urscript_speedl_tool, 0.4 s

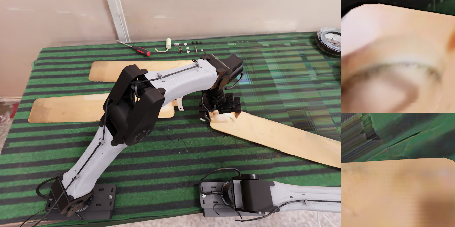R 676 558 93, -5 69 72, 91 33 -25, 94. L 201 544 270, 42 89 -20, 90 -44 -7, 95. Camera 587, 1 89 46, 100 -1 0

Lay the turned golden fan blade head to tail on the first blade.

speedl(in_tool([-0.001, -0.003, 0.003, 0.01, 0.00, 0.03]), a=5) # right
rq_move(0) # right
speedl(in_tool([-0.009, 0.050, 0.009, -0.09, -0.01, 0.06]), a=5) # left
rq_move(0) # left
